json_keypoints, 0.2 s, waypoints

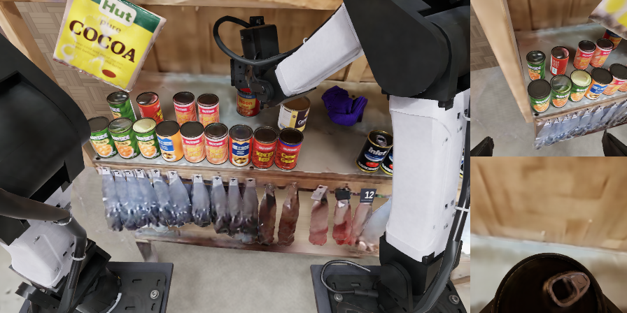R 507 -19 132, 93 7 -35, 8 -100 2, 70. L 203 355 222, 84 -26 -48, -29 -96 1, 86. Camera -129 12 494, 67 1 -74, 2 -100 0
{"right": {"points": [395.1, -27.2, 174.3, 503.5, 25.6, 131.1, 510.7, -63.6, 132.8]}, "left": {"points": [102.0, 386.7, 279.3, 187.0, 304.9, 222.3, 218.2, 405.8, 221.6]}}

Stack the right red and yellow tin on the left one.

{"right": {"points": [396.4, -27.1, 172.8, 505.5, 22.7, 134.3, 513.5, -53.7, 134.8]}, "left": {"points": [101.9, 386.8, 279.2, 186.7, 304.8, 222.0, 218.3, 405.9, 222.0]}}
